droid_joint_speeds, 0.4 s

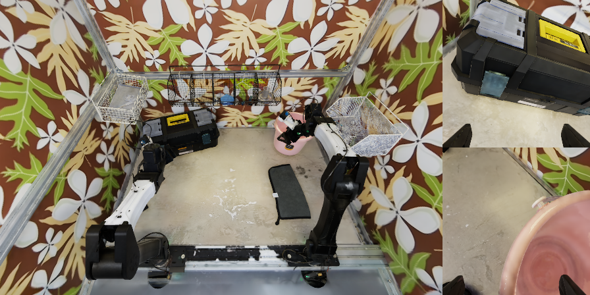R joints -5 119 108 -47 -26 -45, 524 -269 182, 50 39 -77, 71 -69 11, 79. L joints -1 72 45 -1 -10 -29, 397 333 208, 86 17 -47, 36 -87 33, 79. Camera -110 45 874, 62 1 -78, 0 -100 -2

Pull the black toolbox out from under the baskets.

[0.02, -0.06, 0.32, -0.34, 0.00, 0.05, 0.15, 0.06, 0.23, -0.11, 0.21, -0.04, 0.37, 0.15]
